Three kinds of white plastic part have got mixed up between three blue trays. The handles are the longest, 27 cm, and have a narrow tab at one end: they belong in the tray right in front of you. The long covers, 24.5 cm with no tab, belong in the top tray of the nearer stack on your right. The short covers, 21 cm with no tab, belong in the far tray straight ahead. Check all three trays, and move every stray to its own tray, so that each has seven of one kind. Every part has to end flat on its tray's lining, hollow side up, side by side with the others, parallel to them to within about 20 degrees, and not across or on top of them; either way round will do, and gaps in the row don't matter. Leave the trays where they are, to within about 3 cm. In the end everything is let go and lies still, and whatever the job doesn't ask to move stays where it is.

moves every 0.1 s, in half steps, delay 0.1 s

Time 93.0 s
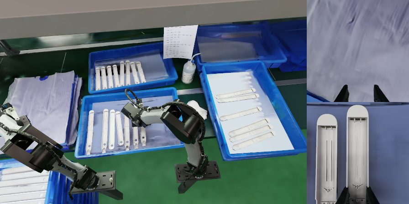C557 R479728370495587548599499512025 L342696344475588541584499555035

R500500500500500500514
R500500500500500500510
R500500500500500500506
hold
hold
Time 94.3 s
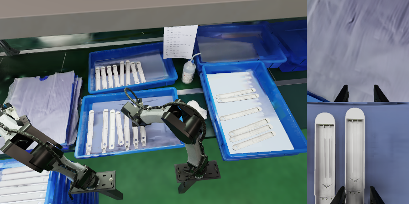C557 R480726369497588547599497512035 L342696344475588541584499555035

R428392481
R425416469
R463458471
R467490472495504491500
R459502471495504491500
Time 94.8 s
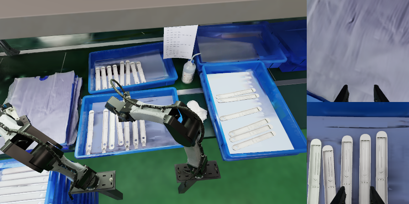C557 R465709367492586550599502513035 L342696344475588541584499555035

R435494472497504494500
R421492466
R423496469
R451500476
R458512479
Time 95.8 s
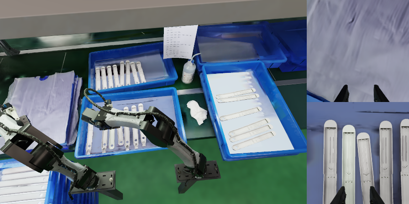C557 R442715359495587548599499512035 L342696344475588541584499555035

R483510494
R483508494
R487504494
R489504495
R491506495
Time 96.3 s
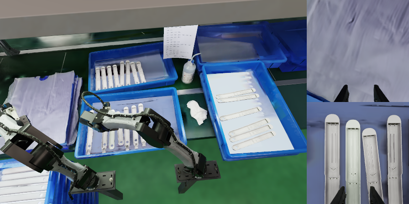C557 R440719358496588548599498511035 L342696344475588541584499555035

R491508495
R490506497
R490502497
R492498497
R492496497
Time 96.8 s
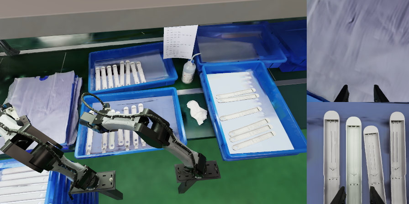C557 R439721358497588548599498511035 L342696344475588541584499555035

R494496497
R494496497
R494496497
R496496498
hold
hold
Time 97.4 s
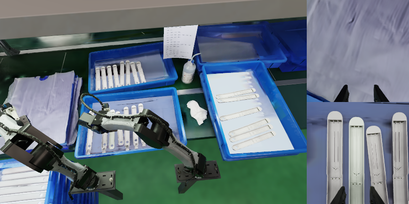C557 R438720358496587549599499511035 L342696344475588541584499555035

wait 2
R500514502
R500528502
R500542502
R504552500
R504554498
R502550500
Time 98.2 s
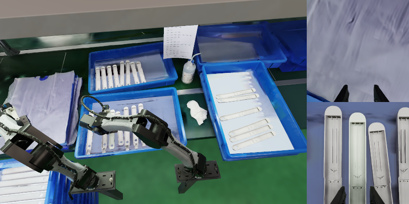C557 R438725358496587549599498511035 L342696344475588541584499555035

R500532500
R502520500
R504512498
R504510498
R506512499
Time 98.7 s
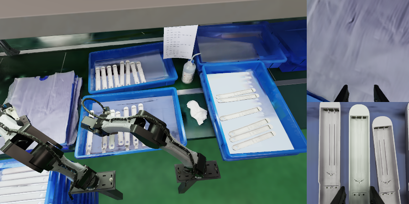C557 R437729358496587549599499511035 L342696344475588541584499555035

R508512499
R508510499500500500479
R504506498500500500479
R500500500500500500489
R500498500500500500489
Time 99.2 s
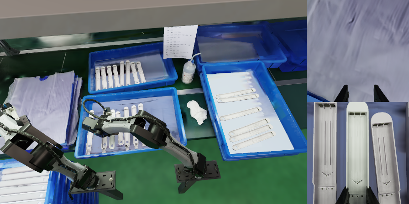C557 R438730358496587549599498511025 L342696344475588541584499555035

R500498500500500500489
R500478500
R500458500
R498432500
R496406502
R492414503
R496430502501500506490
R500446500
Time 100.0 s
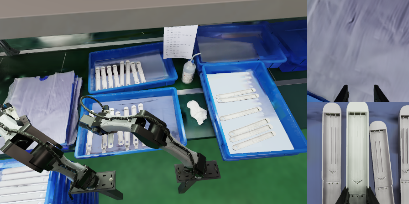C557 R437725358498588548599497511025 L342696344475588541584499555035

R498454500501500506490
R496454502501500506490
R494454501503500508490
R492458501503500508490
R492468503503500506490
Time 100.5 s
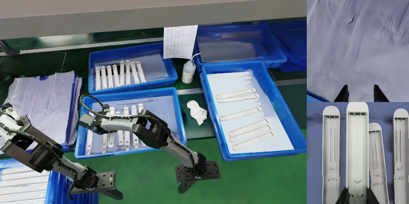C557 R438722357498588548599497511025 L342696344475588541584499555035

R494486501
hold
R502508500
R502508500
R500508500
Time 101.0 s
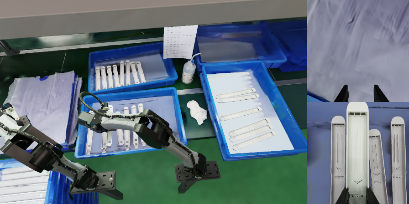C557 R437718358495587549599499511025 L342696344475588541584499555035

R500508500
R500506500
R500506500
R500508500
R500508498
R500508500
R520502504498502500490 L509502511
R537494509498504498490 L518504520
R567488516498508498490 L532506534
R578466522500512502490 L543508545502502502500
R585448532501514508490 L546504550
R561450532503512510490 L530494538503498504500
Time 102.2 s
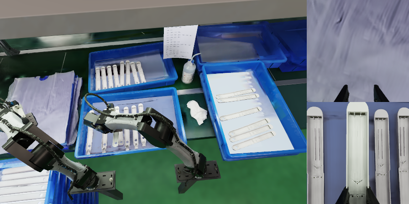C557 R447719358502588548599494508025 L348698349478589541585497552035

R561460528503512508490 L526490537505498507500
R566470522501512506490 L529492540505498507500
R584472522502514504490 L539496547505500507500
R568470522501512506490 L532494538505498507500
R566466524503514506490 L528492538505498507500
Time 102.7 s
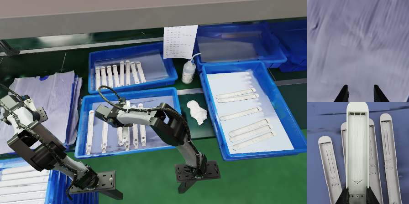C557 R461714362504588548600495500025 L356699358479588542587497549035

R568468522501516506490 L529492540505498507500
R584472522502518504490 L536494549505500507500
R572474521502516504490 L529496540505500507500
R574474519502516504490 L528498538505498507500
R576474517502518502490 L527500540505498507500
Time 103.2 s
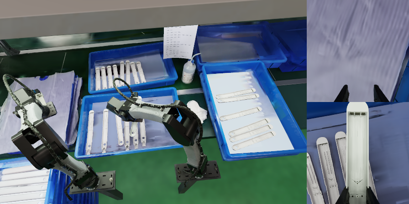C557 R475709367508587549599497489025 L363700367479587544589498546035

R591476517500520502490 L536502549505500507500
R575476515500518502490 L529502540505500505500
R577476513500518502490 L527506540505500505500
R581480510500518500490 L529512540
R594480509498522500490 L536514549503500504500
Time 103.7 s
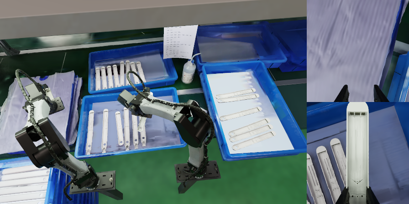C557 R488704371512587548597499478025 L370699375478585548590499543035

R577482509500518500490 L529516542
R578480507500518500490 L527518542502500502500
R582482504498520500490 L525516543504500502500
R594480505498522500490 L532514552505502505500
R580484504498520500490 L526510548505502505500
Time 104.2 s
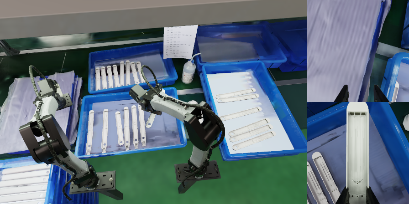C557 R502700374518587546594499465025 L379702383480584550592498540035

R579484499498518500490 L526506550505502505500
R581486496498518500490 L526504553505500505500
R593484495498522500490 L531500562507502505500
R579484495498518500490 L524496555507502505500
R575486493496516500490 L522498553509502505500
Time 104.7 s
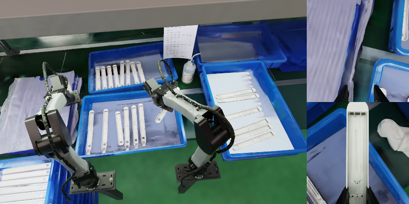C557 R519696377525586544587500450025 L387705391482584551594499534035

R578488491496516498490 L526500555509500505500
R590486489496520498490 L535502563509502505500
R576488489496516500490 L528500554507502505500
R574488489496516500490 L526500553509502505500
R578490491496516500490 L526500555509500505500
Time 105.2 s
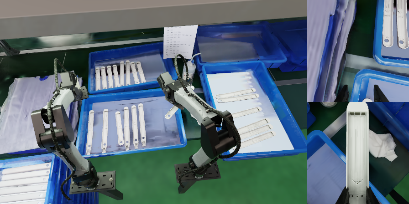C557 R533693377531586540578500438025 L394706399484583554595499530035

R586486492496518500490 L532504564509502505500
R569488492496514502490 L529502556509502505500
R565488494498512502490 L528504554509502505500
R569486498498514504490 L528502554509502505500
R578480501500516504490 L534504565509502505500
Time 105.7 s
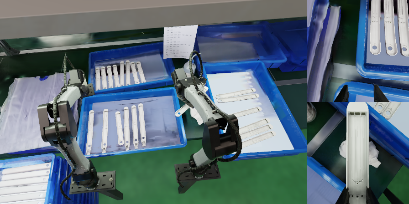C557 R549691377538586533569497428025 L401709407486581557597499526035

R564480502502514504490 L529502556510502503500
R560480505502512504490 L530504554508502503500
R564484506501512506490 L530504554508500503500
R575482509501514506490 L537506563510502503500
R562490507499512506490 L534508550508502503500
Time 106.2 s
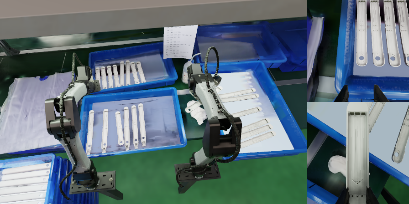C557 R565688378543586528558498418025 L409710416488579560598499521035

R557496509499510506490 L534510550508502503500
R561502509497510506490 L532508554507500505500
R573500511499512506490 L537506563509502505500
R561498509500510504490 L532506552508500503500
R561500511502508504490 L532508550508500503500
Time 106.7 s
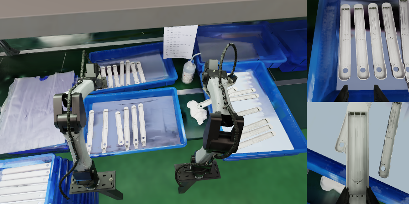C557 R580686378546586521546497411025 L417713425490578562599499517035

R565500516503508504490 L532510552508500503500
R576502517503510504490 L539512559508502503500
R565502516503508504490 L534512548506500503500
R562508518503506504490 L535514547506500503500
R566512518505506505490 L534514548506500503500
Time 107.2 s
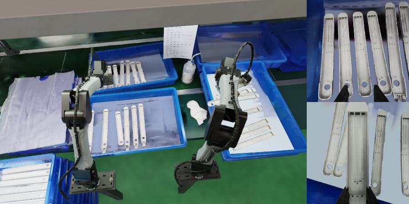C557 R595686379548587515536496407025 L424714434492576565599499513035

R578516520505510505490 L540518555
R566512518505508505490 L533520542502500502500
R562518520506506503490 L534524538500500502500
R562526520508504503490 L534526538500500504500
R562542520508504503490 L537524545
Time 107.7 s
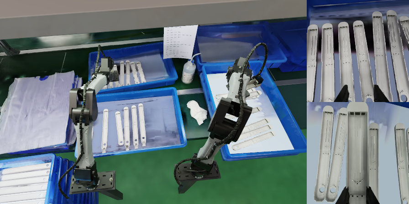C557 R608690380548587510528496404025 L432716443494574568599499510035

R562552518506506503490 L541528543500500504500
R544560519508504503490 L540532537
R528564518508502503490 L532530532
R514554514508500503490 L522528521496498502500
R509552511506500503490 L511528511
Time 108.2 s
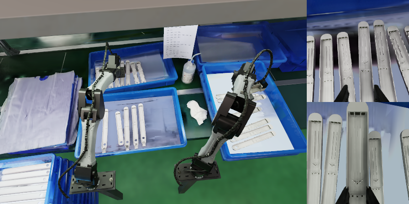C557 R617699381549587508522496403025 L440718453495572569600499508035

R507546511506500503490 L505524505
R505544509506500503490 L505522505
R503542504 L505522505
R502536504 L505520505
R502532504 L506520503
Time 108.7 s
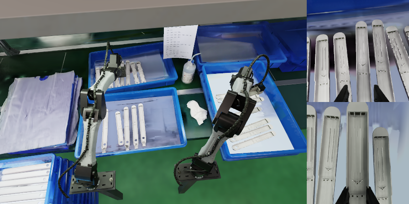C557 R618706382549587508522496403025 L441719454496573568600499508035

R502532504 L504518500
R502534502 L504518500
R500532500 L504518500
R500528500 L504516502
R500524500 L502510502
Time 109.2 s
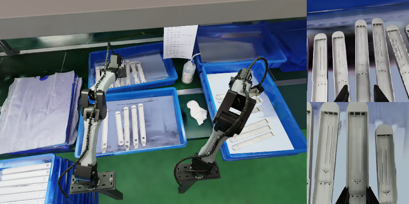C557 R618709382549587509522497403025 L441721454495573568600499508035

R502520500
R500520500 L496496502
R500520500 L498494502
R500518498 L498494502
R500518498 L498496500
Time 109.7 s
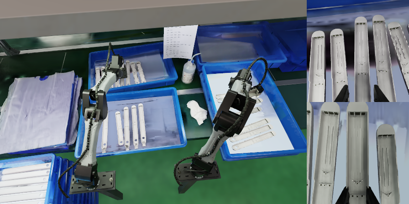C557 R618709382550586509522497403025 L442722454494574567600500509035

R498516498 L498496500
R498510500 L498496500
R498504502 L498496500
L498496500
hold
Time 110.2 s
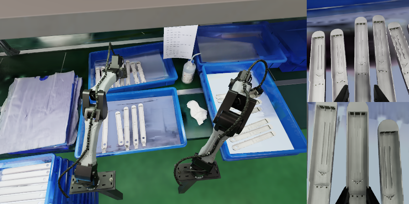C557 R618711382548587510522499402025 L442722454494574567600500509035

hold
hold
hold
R500500500500500500514 L503508506506500501500
R500500500500500500510 L506516513510500501500
R500500500500500500506 L505522513510500501500
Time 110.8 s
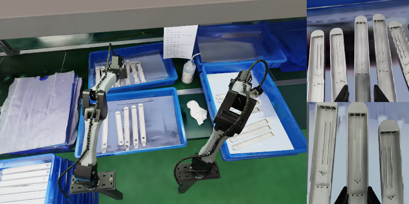C557 R618711382548587510522499402032 L442724454494573568600500509035

L503520512508500501500
L503520508506500501500
L503524506
L502532502
L502534500
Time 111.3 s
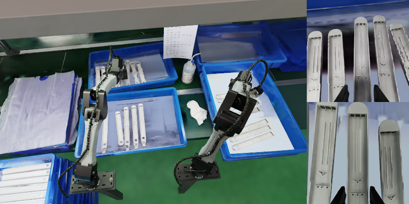C557 R618711382548587510522499402034 L442725455494570571600499509035

L502538498
L502542498
L502538498
L502536498
L502538496
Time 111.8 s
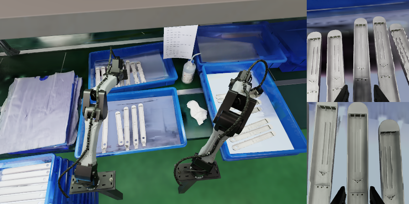C557 R618711382548587510522499402034 L442726456494569572600499509035

L502538496496502503500
L502538496494502503500
L503538494494502503500
L503534494
L502516496
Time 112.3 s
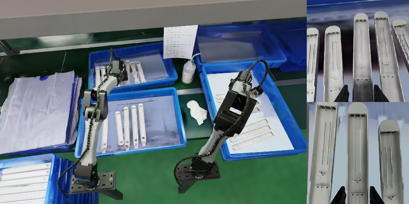C557 R618711382548587510522499402034 L442729455494570571600499509035

hold
hold
hold
L500498500500500500479
L500498500500500500479
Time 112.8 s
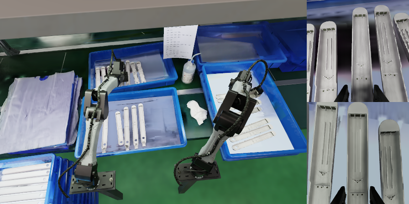C557 R618711382548587510522499402034 L442731455494571571600500509030

L500498500500500500489
L500498500500500500490
L500498500500500500490
L500498500500500500490
L500480504
L499462506
L499434506
L499412508
L500386504
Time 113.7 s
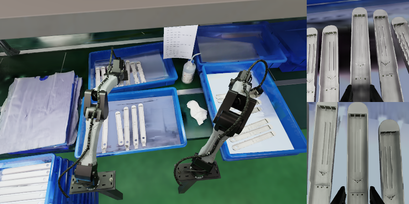C557 R618711382548587510522499402034 L442727456493571570600501509025

L500364500
L500390498
L499426494
L497470488
L497482488
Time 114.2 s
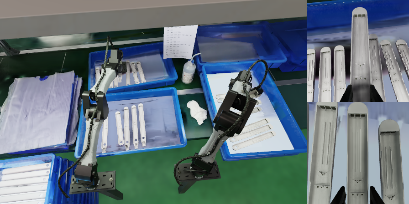C557 R618711382548587510522499402034 L442712457494570571600500509025

L498474496
L498472498
L500470500
L500468502506500499490
L500468502506500499490
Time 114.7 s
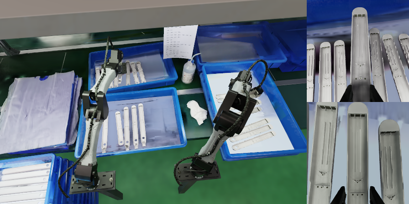C557 R618711382548587510522499402034 L442713456493573569600501509025

L500470504506500499490
L502476504
L500488504
L500498502
hold
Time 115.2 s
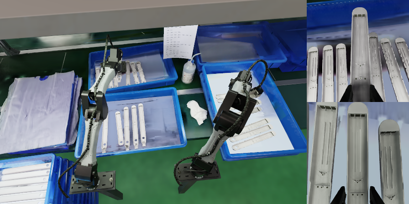C557 R618711382548587510522499402034 L442709456494571570600501509025

hold
hold
hold
hold
hold
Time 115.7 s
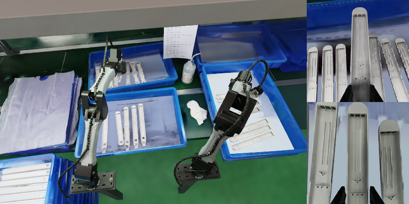C557 R618711382548587510522499402034 L442709456494571570600501509025

hold
hold
R500484500 L505478495
R500468500 L508460487
R500456500 L518442466
R502442502 L528430449
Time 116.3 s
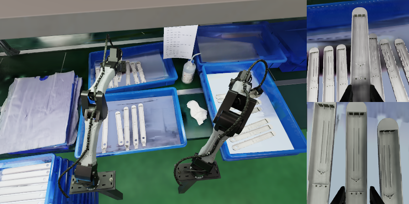C557 R618711382547588509522498403034 L442707455494570571600500509025

R502446502 L528442449
R505426505 L529458457
R507404507 L523486462
R511384511 L517506460494494499490
R497386494 L522506454496494500490
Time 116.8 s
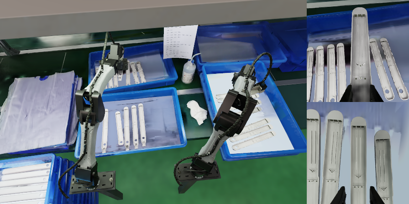C557 R619701384547588509522499402034 L448694446495570571600501506025

R479398471 L526496451498494498490
R474422465 L525488461502494498490
R474436467 L529484457504494498490
R477450475 L533492448504494498490
R477458475 L537504430500494500490
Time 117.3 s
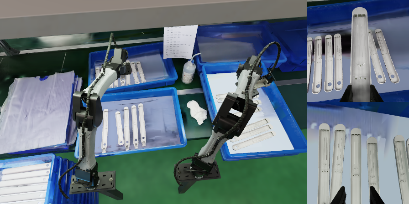C557 R618689381547588509522498402034 L453693435494571570600501507025

R482464480 L531502447502494498490
R486472484 L530502451502494498490
R489478489 L528508449502492498490
R491482493 L532520433500492500490
R491482493 L529518447500492500490
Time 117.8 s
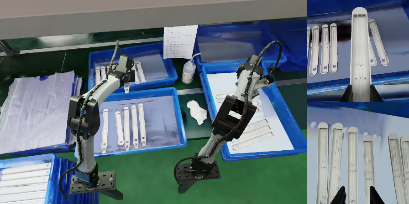C557 R617686379547588509522498402034 L460693422494571570600501507025

R493480493 L531516447502492498490
R493482495 L529514447504492498490
R494486497 L530522433502492500490
R496494500 L526516449502492500490
L528514449502492500490
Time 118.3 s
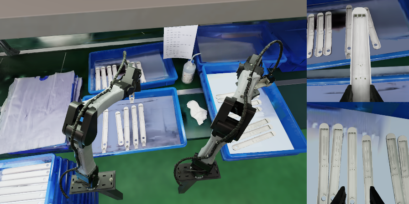C557 R616684378548587510522499402034 L468695408495571570600501506025

L525518445502490500490
L527524431500490500490
L523520444500492500490
L523520446500490500490
L523526444500490502490
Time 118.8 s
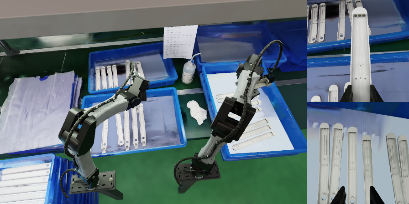C557 R615684378548587510522499402034 L476697395496570571600500506025

L526534433500490504490
L521532444498492504490
L519534446500490502490
L517540446500488502490
L520548436500488504490
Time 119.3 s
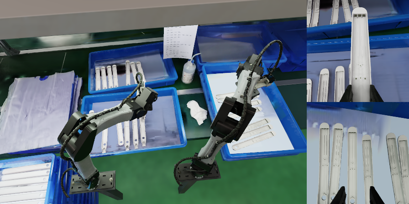C557 R615684378548587510522499402034 L482700383496570571600500506025

L516540448500490504490
L514546451500490504490
L512554453502488504490
L514564447501488506490
L514576451499490506490
